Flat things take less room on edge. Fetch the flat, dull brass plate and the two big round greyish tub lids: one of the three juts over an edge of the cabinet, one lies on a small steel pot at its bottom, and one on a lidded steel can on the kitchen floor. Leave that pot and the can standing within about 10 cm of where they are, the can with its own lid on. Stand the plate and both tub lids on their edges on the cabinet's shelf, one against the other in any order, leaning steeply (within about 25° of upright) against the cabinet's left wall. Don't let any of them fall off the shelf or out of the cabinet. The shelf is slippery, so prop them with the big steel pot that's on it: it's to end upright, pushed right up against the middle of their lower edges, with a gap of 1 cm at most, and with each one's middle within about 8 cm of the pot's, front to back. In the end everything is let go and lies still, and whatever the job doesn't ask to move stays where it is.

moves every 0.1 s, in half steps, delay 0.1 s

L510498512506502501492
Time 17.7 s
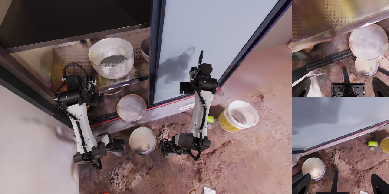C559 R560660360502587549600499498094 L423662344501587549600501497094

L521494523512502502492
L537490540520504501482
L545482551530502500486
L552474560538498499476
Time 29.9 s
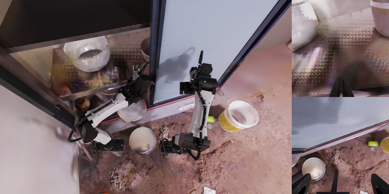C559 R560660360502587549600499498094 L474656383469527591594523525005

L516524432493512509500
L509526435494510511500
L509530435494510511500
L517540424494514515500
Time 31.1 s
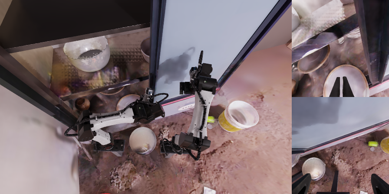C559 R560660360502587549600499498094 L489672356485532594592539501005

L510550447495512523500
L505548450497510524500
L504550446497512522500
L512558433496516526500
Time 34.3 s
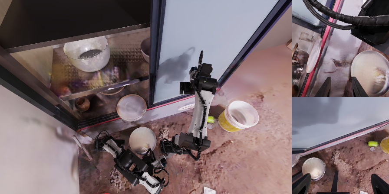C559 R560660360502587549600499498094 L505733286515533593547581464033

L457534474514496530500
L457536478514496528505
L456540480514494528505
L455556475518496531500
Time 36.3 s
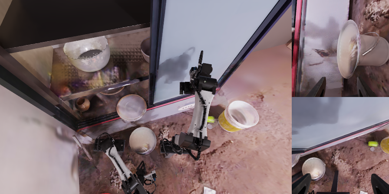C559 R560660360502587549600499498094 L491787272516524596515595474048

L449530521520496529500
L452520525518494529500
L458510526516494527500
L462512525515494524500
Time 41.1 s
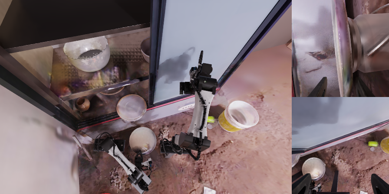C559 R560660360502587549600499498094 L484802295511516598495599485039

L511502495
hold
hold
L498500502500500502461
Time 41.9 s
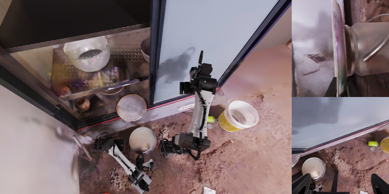C559 R560660360502587549600499498094 L486803294512517598497598483014

L498500502502500500486
L498488500
L496476499
L496464497
L499456494
L501454492
L501454490
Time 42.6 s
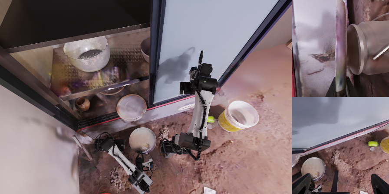C559 R560660360502587549600499498094 L486798294513517598497599483012

L499462494
L494468497
L490476503507498507490
L485476506507498509490
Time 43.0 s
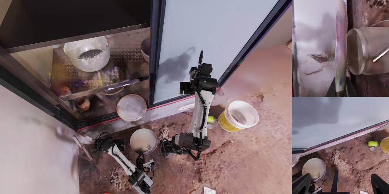C559 R560660360502587549600499498094 L488796293513520597501598479012

L485474506509498509490
L487474504509498509490
L492478501507498507490
L496478499507500507490
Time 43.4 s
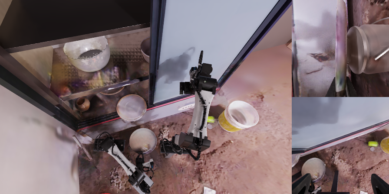C559 R560660360502587549600499498094 L486796293512520597500598480012

L496478501507500507490
L496482501507502507490
L495488503505500505490
L498494502
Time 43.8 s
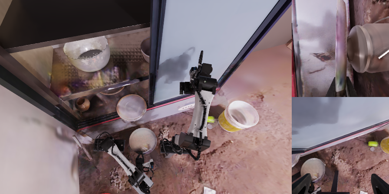C559 R560660360502587549600499498094 L486793293512518598498598482012

hold
hold
hold
hold
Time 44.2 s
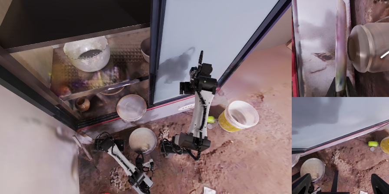C559 R560660360502587549600499498094 L486793293512518598498598482012

L502480498498498498490
L503460494495496495490
L505428491490492488490
L510412485484488484490
L510404483477486477490
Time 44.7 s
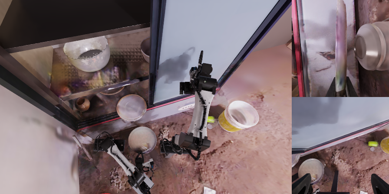C559 R560660360502587549600499498094 L486784293510518598499598482012

L508402485473484474490
L503404492471484474490
L503406496471484474490
L502412500470486471490
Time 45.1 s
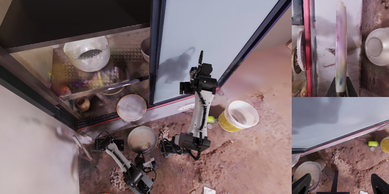C559 R560660360502587549600499498094 L487761290506529596511595471012

L504412501470486471490
L506414503470488471490
L507414505470490471490
L509412509471492474490
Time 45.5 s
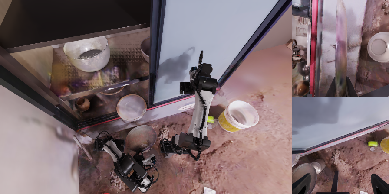C559 R560660360502587549600499498094 L486746290504541591524588460012

L510408514473494476490
L516404516475498476490
L517398521477500479490
L518392527477504477490
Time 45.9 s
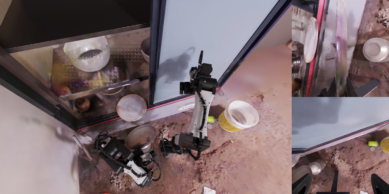C559 R560660360502587549600499498094 L486730292506555583539575448012

L520388529477506477490
L520382533478506473490
L519378535478508471490
L519372539479508467490
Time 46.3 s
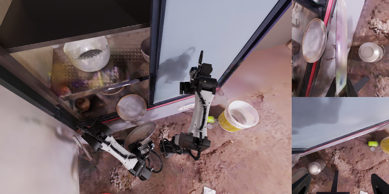C559 R560660360502587549600499498094 L485712297511566574550560438012

L521362539477508460490
L518356543480508455490
L514354546482508453490
L503356551487506452490
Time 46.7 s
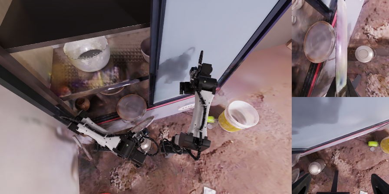C559 R560660360502587549600499498094 L480693305520574564558543431012

L499356552491506450490
L493356551493504449490
L488354553498502445490
L483350550502498442490
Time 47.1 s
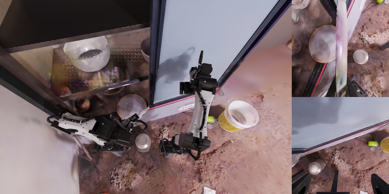C559 R560660360502587549600499498094 L471676314530576558565528430012

L475348549508496441490
L470344542515492439490
L468338540519490438490
L467336532525486437490
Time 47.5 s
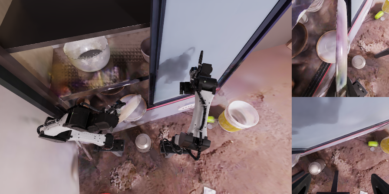C559 R560660360502587549600499498094 L458660321539571559574514434012

L464336529531480442490
L471338518536480443490
L470340514540476445490
L480336511550476447490
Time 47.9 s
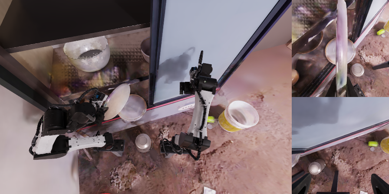C559 R560660360502587549600499498094 L444647323535563570587506451012

L516348514551498451490
L514344518555492453490
L523354525553496455490
L529356526551498455490
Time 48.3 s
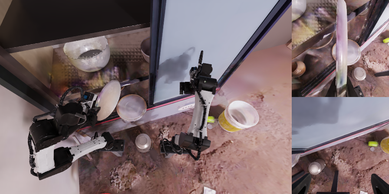C559 R560660360502587549600499498094 L437642320529558576592504461012

L518348531559488458490
L521352533557492458490
L523354536558494460490
L531356537558504462490
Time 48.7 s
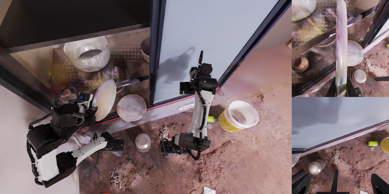C559 R560660360502587549600499498094 L435641319523557579595503470012

L533358537558504462490
L533356537558504460490
L533358537558504460490
L533360537556504460490
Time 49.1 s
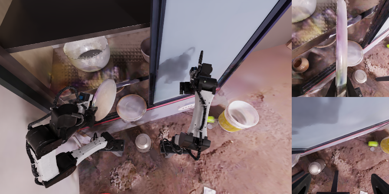C559 R560660360502587549600499498094 L435640319524556579595504469012

L518352541560488460490
L518360541558486460490
L506360545560472462490
L497362548561466468490
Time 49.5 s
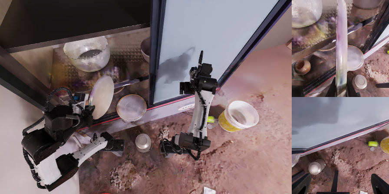C559 R560660360502587549600499498094 L433635319520550585597503476012

L487360551563458471490
L480360554566456475490
L479362560567458481490
L475364565569458486490
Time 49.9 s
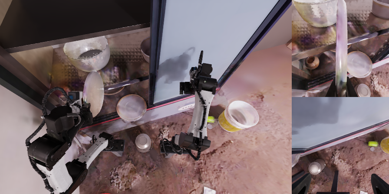C559 R560660360502587549600499498094 L428632320500545589600501500012

L465374574566456493490
L454382582561454499490
L436392596556450504490
L440400592549460507490
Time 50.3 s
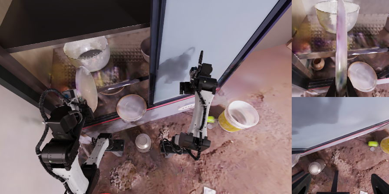C559 R560660360502587549600499498094 L424628322480536591597496522012

L436406596547464509490
L445414585542470506490
L432420593540468506490
L419428602537466507490
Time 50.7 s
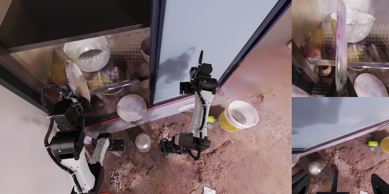C559 R560660360502587549600499498094 L417625328465530589593497538012

L413434615535472509490
L445434605533494513490
L447436602533498513490
L437440598533496513490
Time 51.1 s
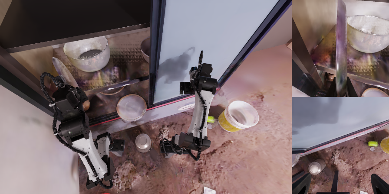C559 R560660360502587549600499498094 L406624338449529581584496554012

L424444604533492513490
L436442594533496513490
L438446596533500513490
L436448596533500513490
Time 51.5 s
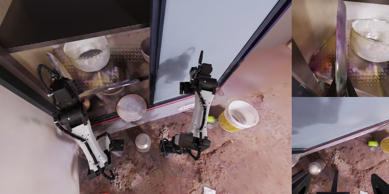C559 R560660360502587549600499498094 L398624347445528579581495558012

L427450601533500513490
L439450590530500514490
L436452592532502515490
L434456592532504515490
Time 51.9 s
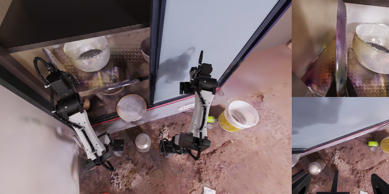C559 R560660360502587549600499498094 L390624356443527578580494560012

L426462596531504512490
L440460582530504514490
L440462582530504514490
L437470586528506514490
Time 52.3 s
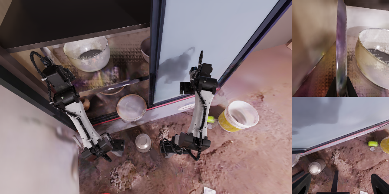C559 R560660360502587549600499498094 L382625366443524578579492560012

L429472589529506512490
L440472578529506512490
L446476569527506512490
L453480562525506512490
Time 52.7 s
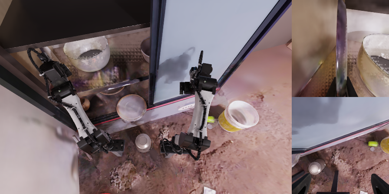C559 R560660360502587549600499498094 L373626375443520579580491560012

L453482560525506512490
L453482558523504511490
L461484549521504511490
L464486543521504509490
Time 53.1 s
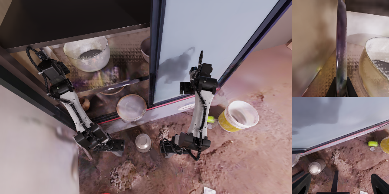C559 R560660360502587549600499498094 L369627380443517580580491559012

L468486540519504509490
L468488540519504509490
L468490538519504509490
L466492538517504508490
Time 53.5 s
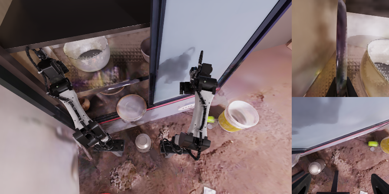C559 R560660360502587549600499498094 L367627381443516581581491559012

L467494536517504508490
L471492534517502508490
L476492529515502506490
L480492527515502506490
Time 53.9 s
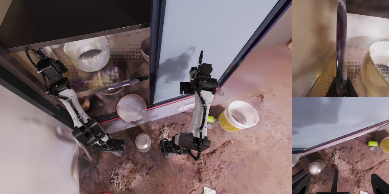C559 R560660360502587549600499498094 L365627383443515581581490558012

L480492525515502506490
L480492525515502506490
L480492525515502506490
L482490524515502506490
L487488518513502506490
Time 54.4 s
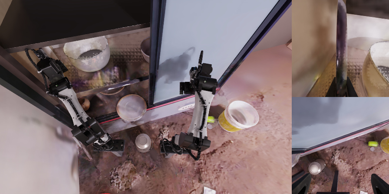C559 R560660360502587549600499498094 L364627384443513581581490558012

L492486511509502505490
L497486506507502505490
L500484502507502505490
L502484500505502505490
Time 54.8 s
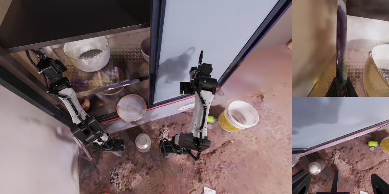C559 R560660360502587549600499498094 L362628386444511582581489557012

L502484500505500505490
L502484498
L502484498
L502484498
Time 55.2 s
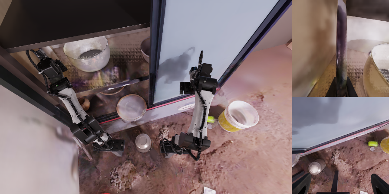C559 R560660360502587549600499498094 L362628386444510582581489557012

L502484498
L502484498
L502484498
L490492501
L479502503
L469508504
L462516501
L468522497
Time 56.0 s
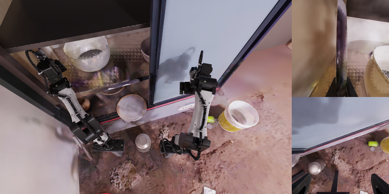C559 R560660360502587549600499498094 L360629387444508583582488556012

L476528497
L486526498
L490524499
L492522497492500497540
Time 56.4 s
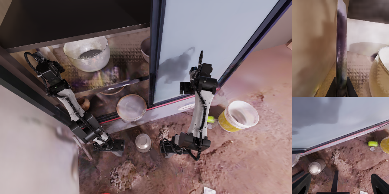C559 R560660360502587549600499498094 L357630387444504583582488556012

L492522497492500497540
L492522499492500497540
L496522499493500495520
L498520502492500497514
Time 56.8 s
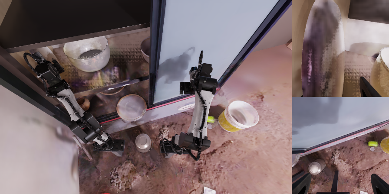C559 R560660360502587549600499498094 L356630387444505582582488556065

L500516502494500497505
L500516500494500497500
L500514500495500495500
L502510500
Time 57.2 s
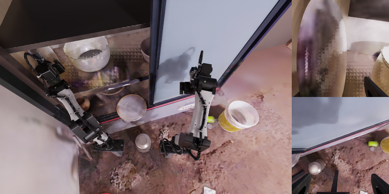C559 R560660360502587549600499498094 L356631387444506582582489557069

L500504500
hold
L508492487
L518488476
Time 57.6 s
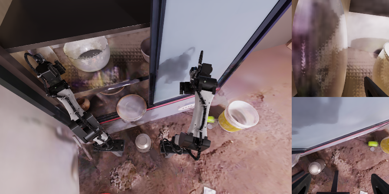C559 R560660360502587549600499498094 L356634387444509582581488557069

L526486461504496503500
L536482447504490503500
L549468442505482505500
L556462445507474507500
